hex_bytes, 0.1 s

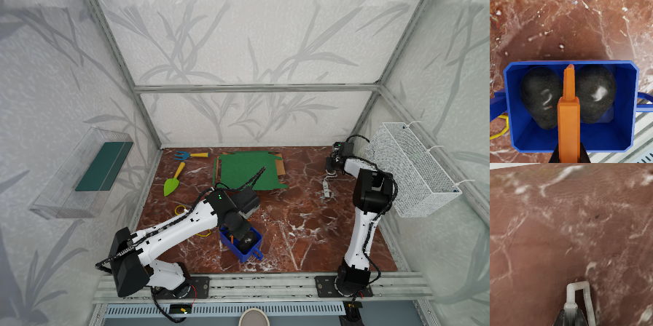R 466 851 713, 5 77 64, 99 2 -11, 9. L -25 721 295, 15 98 15, 72 0 -69, 12. Camera 882, 0 76 65, 100 1 0

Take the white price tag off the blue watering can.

7FE8017FC8098017FAFFF7E57FB81E7E6801858FFF
